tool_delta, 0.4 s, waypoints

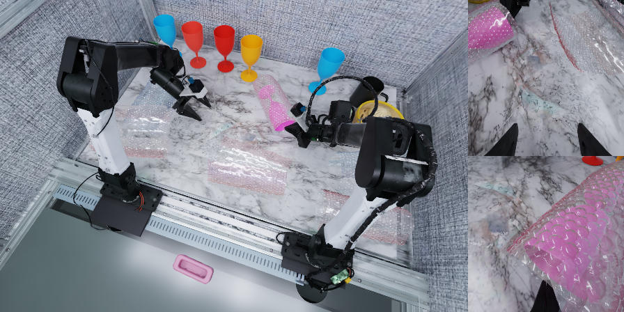R 197 670 434, -67 56 49, 57 -4 82, 0. L -108 610 468, 72 59 -36, -46 3 -89, 59. Camera 710, 0 90 44, 100 0 0

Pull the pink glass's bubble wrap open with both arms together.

R494481498513501499500 L502503502497503496499
